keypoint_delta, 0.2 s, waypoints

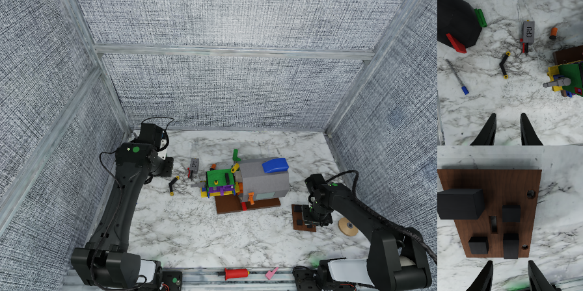R 399 851 294, 11 99 -5, 98 -12 -14, 39. L -180 645 406, 4 91 40, 100 0 -9, 27. Camera 900, 2 78 63, 100 -3 0

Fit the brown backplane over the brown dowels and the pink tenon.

R502509503495500506504500505 L500500500504500500495500500
